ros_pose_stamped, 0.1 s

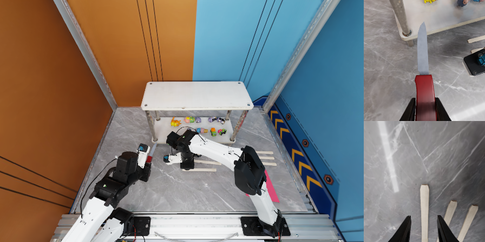R 256 34 59, -1 -2 -100, 100 -1 -1, 35. L 230 227 141, 67 -22 -71, -32 -95 0, 26. Camera -53 58 797, 64 0 -77, 0 -100 -1
right_pose: {position: {x: 0.2564, y: 0.0341, z: 0.0592}, orientation: {x: 0.712, y: 0.702, z: -0.012, w: 0.003}}
right_gripper: {position: 0.0352}
left_pose: {position: {x: 0.2298, y: 0.2271, z: 0.1414}, orientation: {x: 0.913, y: -0.151, z: 0.375, w: 0.060}}
left_gripper: {position: 0.0256}

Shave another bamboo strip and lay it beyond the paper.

right_pose: {position: {x: 0.2581, y: 0.0360, z: 0.0594}, orientation: {x: 0.712, y: 0.702, z: -0.007, w: 0.002}}
right_gripper: {position: 0.0360}
left_pose: {position: {x: 0.2301, y: 0.2273, z: 0.1416}, orientation: {x: 0.913, y: -0.151, z: 0.375, w: 0.059}}
left_gripper: {position: 0.0000}
